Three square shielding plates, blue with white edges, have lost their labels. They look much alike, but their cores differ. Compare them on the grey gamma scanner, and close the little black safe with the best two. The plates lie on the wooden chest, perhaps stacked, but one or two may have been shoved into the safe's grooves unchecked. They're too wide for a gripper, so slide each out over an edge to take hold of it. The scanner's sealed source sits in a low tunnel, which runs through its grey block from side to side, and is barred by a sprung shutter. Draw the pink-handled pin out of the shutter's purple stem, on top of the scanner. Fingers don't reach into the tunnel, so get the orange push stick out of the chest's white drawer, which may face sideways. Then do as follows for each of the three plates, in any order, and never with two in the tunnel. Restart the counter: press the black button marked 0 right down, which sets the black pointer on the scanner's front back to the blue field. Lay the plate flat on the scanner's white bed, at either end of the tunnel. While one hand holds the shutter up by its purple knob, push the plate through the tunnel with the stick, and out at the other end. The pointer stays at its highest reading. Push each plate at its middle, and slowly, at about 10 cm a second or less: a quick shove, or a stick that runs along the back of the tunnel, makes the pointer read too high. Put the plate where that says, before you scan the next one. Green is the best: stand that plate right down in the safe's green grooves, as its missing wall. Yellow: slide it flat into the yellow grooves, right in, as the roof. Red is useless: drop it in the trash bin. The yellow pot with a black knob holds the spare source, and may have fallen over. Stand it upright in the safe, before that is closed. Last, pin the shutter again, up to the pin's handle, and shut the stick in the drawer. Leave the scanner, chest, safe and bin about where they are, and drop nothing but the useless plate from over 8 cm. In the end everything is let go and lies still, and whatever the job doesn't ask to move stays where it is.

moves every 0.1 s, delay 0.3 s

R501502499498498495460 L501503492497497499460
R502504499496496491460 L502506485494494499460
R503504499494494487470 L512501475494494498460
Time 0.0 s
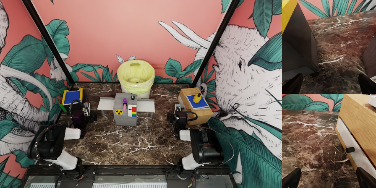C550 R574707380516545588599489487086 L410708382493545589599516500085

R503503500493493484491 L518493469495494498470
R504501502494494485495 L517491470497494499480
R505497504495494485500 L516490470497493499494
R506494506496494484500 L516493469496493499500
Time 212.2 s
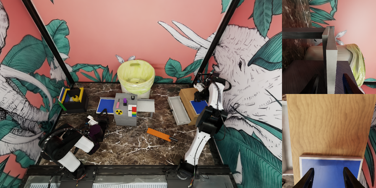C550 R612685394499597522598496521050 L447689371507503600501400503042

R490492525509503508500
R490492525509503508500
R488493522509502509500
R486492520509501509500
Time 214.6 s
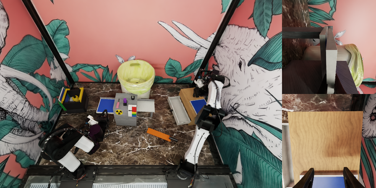C550 R612685403495595531599500516050 L447688371507502600500400502009

R500507497 L494505495495501503492
R500504496500500499500 L489503492495500503492
R500504497 L484501490494499504492
R501503498500499499500 L483499489495499504492
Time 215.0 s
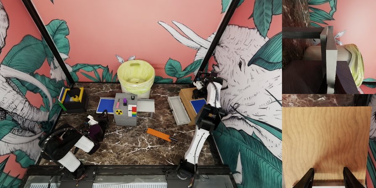C550 R612690403494595530599501515050 L447688371507502600501400502009

R501504493 L487494489496500503492
R502505489 L491490489497500503492
R503505484 L493486490499500504492
R503505479 L491485491499499505492
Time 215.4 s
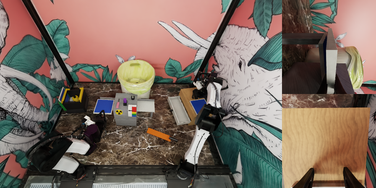C550 R612690403495595532599500516050 L442686368504506600503400506009

R502505475496499500500 L492477495501496508492
R503505472495499500500 L493468500503494510492
R503505469494499500500 L495458506505492512492
R504505468493499500500 L496451509507491513492
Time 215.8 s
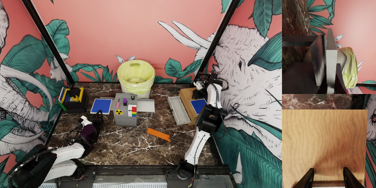C550 R612689402495593536599499516050 L439680365503506600505400506009

R504505470493500500500 L497458507506493512492
R504505471493500499500 L498458508506492513492
R503505469493500499500 L500456510506491514492
R504504469492500499500 L501456511506492513492
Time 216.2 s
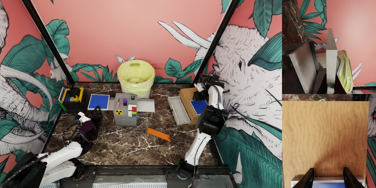C550 R612690399494593536599500517050 L439669368496501600514401502009

R504503469492500499500 L502455514505491513492
R505502468492501500500 L503458516503491514492
R504501468493501499500 L506460519501491513492
R504500469493501499500 L507462520499492511492
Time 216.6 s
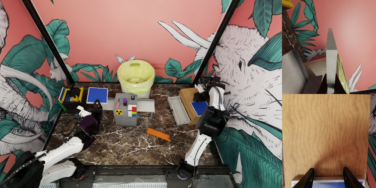C550 R612690396494593536599500517050 L439658372488495599525403498009

R503500474493501499500 L508468519497494509492
R503500478494501499500 L509473519495495508492
R500501475492501500500 L511479519493496506492
R498502471490501501500 L513483520492496505492
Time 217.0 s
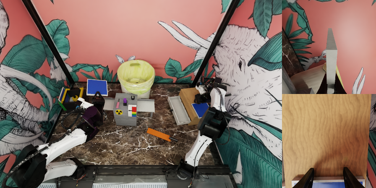C550 R613690393494594535599500517050 L441646380481494598534406501009

R498490475491500501500 L514485519491497504492
R499478480493500500500 L514485519491498502492
R505466491499499496500 L514487517492499500492
R511462503505498492500 L515490516492500499492
